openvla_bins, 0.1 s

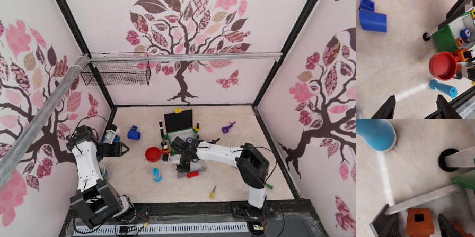R 10 271 854, -27 60 75, 8 -77 64, 56. L -280 157 763, 46 19 87, 89 -9 -45, 54. Camera 888, -1 -64 -77

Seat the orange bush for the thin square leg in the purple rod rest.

128 128 128 128 128 128 151 128 128 128 128 128 128 147
